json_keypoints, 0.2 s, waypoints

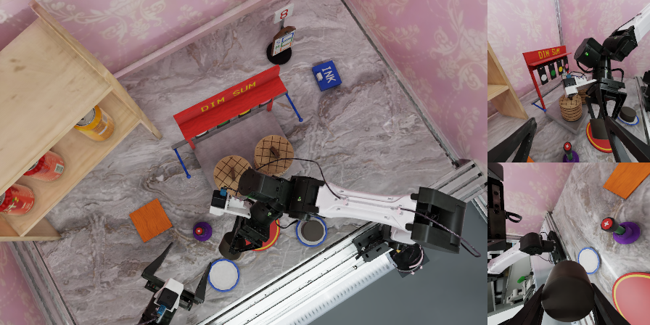R 189 60 163, -21 82 -54, 50 -38 -78, 55. L 209 160 255, 53 -85 -3, -85 -52 -10, 88. Camera 186 39 1144, 15 -9 -98, -51 -86 0
{"right": {"points": [214.5, -37.7, 227.3, 170.3, 74.5, 191.7, 208.0, 46.1, 133.8]}, "left": {"points": [145.8, 262.1, 258.4, 163.3, 132.0, 249.9, 254.6, 188.2, 260.8]}}

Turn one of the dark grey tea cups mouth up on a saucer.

{"right": {"points": [225.7, -64.2, 247.8, 191.1, 54.6, 253.3, 209.6, 46.7, 194.9]}, "left": {"points": [139.4, 235.3, 264.0, 133.3, 104.2, 255.5, 232.9, 142.8, 266.6]}}
